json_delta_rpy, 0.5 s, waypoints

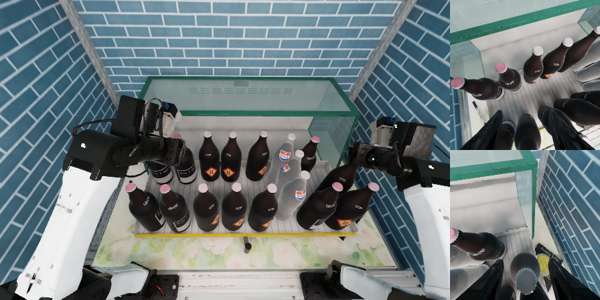R 325 -386 333, 75 -19 -63, -24 -97 1, 59. L 300 199 383, 66 -24 -72, -34 -94 0, 60. Camera -61 61 798, 65 -2 -76, -1 -100 1

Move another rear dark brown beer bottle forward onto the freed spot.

{"right": {"position": {"x": 24.8, "y": 63.4, "z": 25.8}, "rotation": {"roll": 0.1, "pitch": -1.2, "yaw": 10.4}, "grip": 0.65}, "left": {"rotation": {"roll": 0.1, "pitch": -0.1, "yaw": 0.0}}}
